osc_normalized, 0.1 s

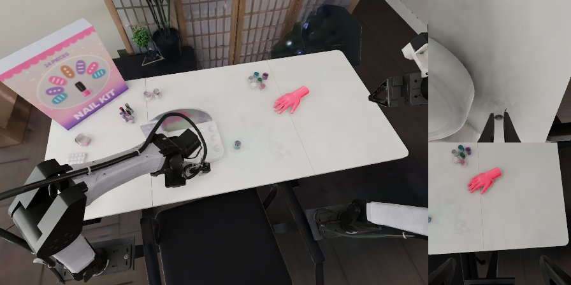R 269 -445 326, 49 0 -87, -2 -100 -1, 92. L 224 139 25, -1 2 -100, -100 0 1, 9. Camera 14 39 724, 43 -6 -90, -14 -99 0

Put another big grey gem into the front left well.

[0.000, 0.000, 0.000, 0.000, 0.000, 0.000, -1.00, 0.000, 0.000, 0.000, 0.000, 0.000, 0.000, 0.87]
